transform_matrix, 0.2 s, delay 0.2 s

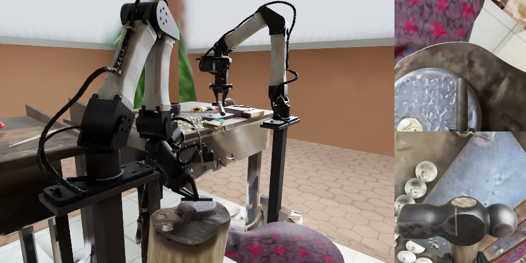R 271 -342 246, 1 0 -100, -77 -64 -1, 20. L 2 135 58, -46 -36 -81, -66 75 4, 9. Camera -448 643 407, 64 -73 -23, -75 -66 0
right matrix: 0.639 -0.769 0.010 0.271 -0.769 -0.639 0.001 -0.342 0.006 -0.009 -1.000 0.246; gripper: 0.020
left matrix: -0.594 -0.660 -0.460 0.002 -0.551 0.751 -0.365 0.135 0.586 0.037 -0.810 0.058; gripper: 0.009

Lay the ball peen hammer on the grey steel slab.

right matrix: 0.563 -0.826 -0.012 0.267 -0.826 -0.563 0.000 -0.354 -0.007 0.009 -1.000 0.230; gripper: 0.000
left matrix: -0.598 -0.662 -0.452 0.004 -0.541 0.750 -0.382 0.130 0.592 0.016 -0.806 0.061; gripper: 0.000
